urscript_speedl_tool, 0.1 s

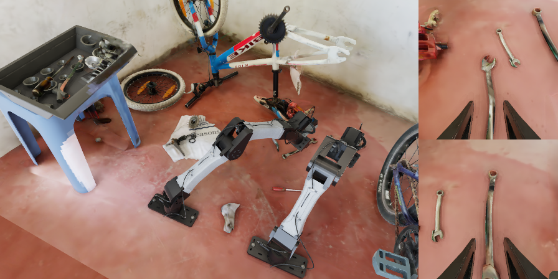R 599 938 783, 50 73 47, 68 0 -73, 45. L 430 940 872, 58 73 37, 55 0 -84, 45. Camera 983, 0 72 69, 100 1 0

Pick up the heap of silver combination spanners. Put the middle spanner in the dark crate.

speedl(in_tool([-0.046, -0.007, 0.038, 0.03, -0.03, 0.03]), a=5) # right
rq_move(131) # right
speedl(in_tool([-0.023, 0.019, 0.036, 0.00, 0.00, 0.00]), a=5) # left
rq_move(130) # left
